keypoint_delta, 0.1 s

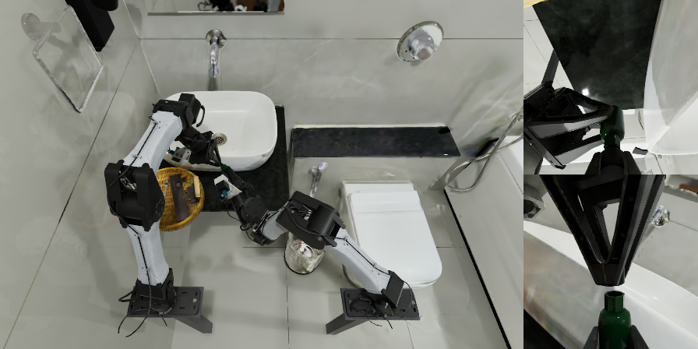R -123 781 535, -43 -21 88, 85 -42 32, 22. L -150 733 541, 45 89 1, 7 -5 100, 17. Camera 905, -1 83 56, 100 1 0

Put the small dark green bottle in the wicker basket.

R500500500510496504490505496 L504503500497501485499500514
